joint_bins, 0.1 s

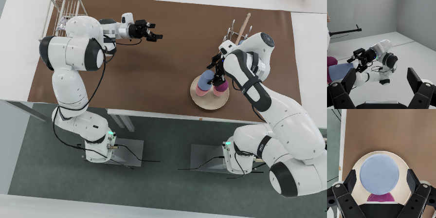R joints 7 -44 15 -155 40 115 -89, 288 -169 215, -2 45 -89, 100 5 0, 82. L joints -18 21 10 -121 -99 63 55, 474 95 283, -24 -89 38, -3 40 92, 87. Camera -217 21 1193, 31 2 -95, 8 -100 1

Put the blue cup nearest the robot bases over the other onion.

127 126 124 132 124 121 129 241 128 128 128 128 128 128 128 255
